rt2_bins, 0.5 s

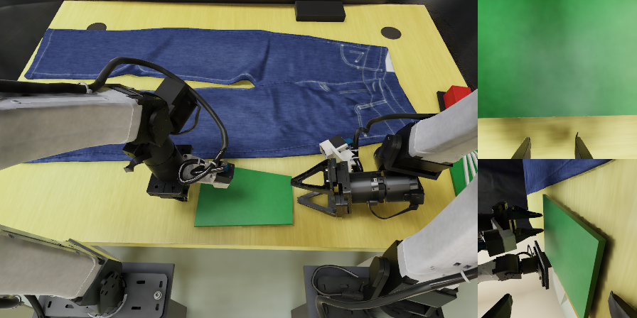R 184 -112 45, 7 94 -33, 0 -33 -94, 80. L 197 117 21, -1 -16 -99, -100 8 0, 35. Camera -55 3 558, 52 1 -86, 2 -100 0

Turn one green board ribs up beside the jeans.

0 128 128 128 128 127 128 32 128 128 128 128 127 124 162
